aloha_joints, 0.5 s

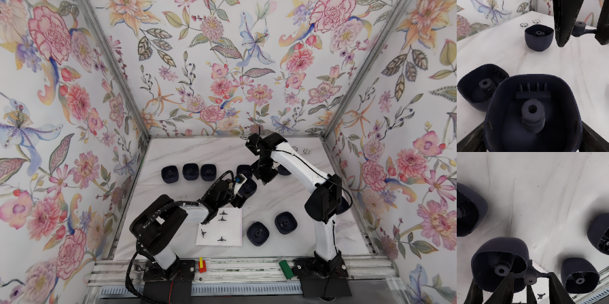R joints 35 120 118 -90 1 83, 321 -84 167, -1 -2 -100, -75 -66 2, 36. L joints -40 96 35 36 10 4, 312 -1 107, 57 -71 -41, -78 -63 1, 82. Camera -126 75 910, 64 -1 -77, -2 -100 0
[-0.705, 1.673, 0.604, 0.633, 0.179, 0.066, 0.85, 0.604, 2.092, 2.060, -1.568, 0.019, 1.448, 0.37]

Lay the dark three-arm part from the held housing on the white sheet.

[-0.186, 2.159, 1.640, -0.565, 0.929, 1.048, 0.74, 1.034, 2.123, 1.866, -1.303, 0.022, 1.302, 0.27]
